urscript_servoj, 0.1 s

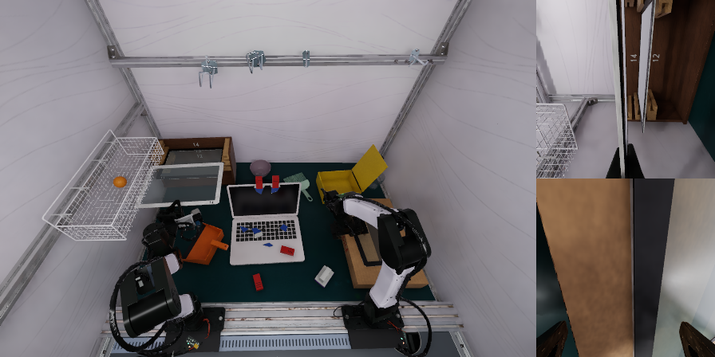R joints 15 105 67 -62 26 19, 288 -302 47, -3 -47 -88, 0 -88 47, 92. L joints 26 78 18 60 25 88, 361 406 195, 100 3 1, 1 2 -100, 5. Camera -134 52 890, 66 0 -75, -1 -100 0
servoj([0.2612, 1.8305, 1.1658, -1.0857, 0.4594, 0.3353]) # right
rq_move(6) # right
servoj([0.4595, 1.3534, 0.3170, 1.0394, 0.4334, 1.5360]) # left
rq_move(242) # left

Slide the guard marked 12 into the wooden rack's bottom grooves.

servoj([0.2636, 1.8509, 1.1500, -1.0325, 0.4104, 0.3314]) # right
servoj([0.4097, 1.4741, 0.3939, 1.0851, 0.3755, 1.5628]) # left
rq_move(255) # left
